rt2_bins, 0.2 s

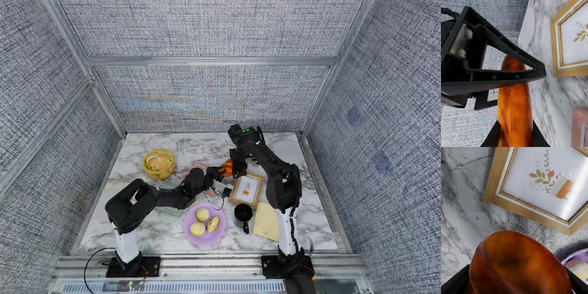R 391 -114 126, 4 14 -99, -100 -6 -5, 94. L 368 -62 140, 64 -75 -19, -16 11 -98, 23. Camera -129 -41 896, 65 0 -76, -1 -100 0

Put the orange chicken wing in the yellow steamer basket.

0 126 118 147 129 126 129 1 129 136 129 130 129 134 233
